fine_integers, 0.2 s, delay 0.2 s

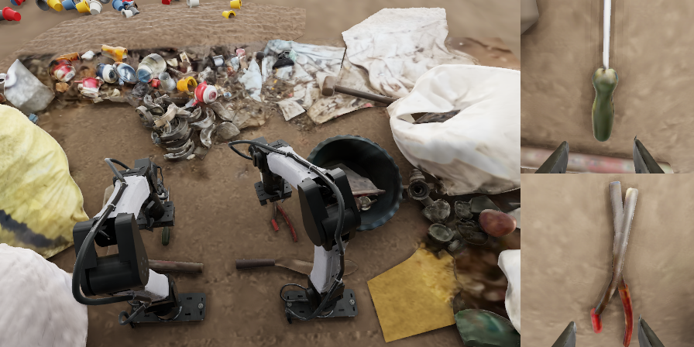R 298 -92 63, -2 -9 -100, 28 -96 8, 50. L 218 251 62, -5 0 -100, 12 -99 -1, 53. Camera -145 -21 901, 55 -3 -83, -3 -100 2
29777,-9219,6260,30282,4280,-488,5015,21768,25137,6226,-31300,-1866,829,5307

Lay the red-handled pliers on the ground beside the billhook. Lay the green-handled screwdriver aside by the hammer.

30840,-9709,7128,30207,3867,-7,5038,22724,25024,7090,-31394,-1677,310,5362
